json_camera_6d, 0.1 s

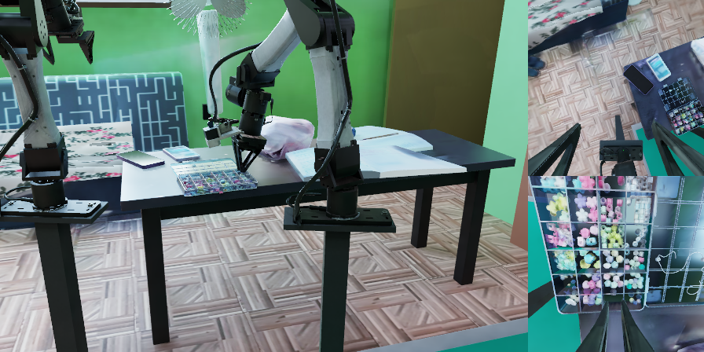R -55 -24 1194, -22 93 28, -33 -34 88, 14. L -486 -294 1183, 5 71 71, 100 -1 -6, 92. Camera 393, 0 -95 -32
{"right": {"position": [-0.055, -0.024, 1.194], "rotation": [-0.917, -0.104, -0.384, -0.330, -0.342, 0.880], "gripper": 0.014}, "left": {"position": [-0.486, -0.294, 1.183], "rotation": [0.039, -0.709, 0.704, 0.998, -0.007, -0.062], "gripper": 0.092}}

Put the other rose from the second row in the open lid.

{"right": {"position": [-0.055, -0.009, 1.197], "rotation": [-0.922, -0.099, -0.374, -0.330, -0.305, 0.893], "gripper": 0.014}, "left": {"position": [-0.486, -0.295, 1.183], "rotation": [0.039, -0.709, 0.704, 0.998, -0.006, -0.062], "gripper": 0.092}}
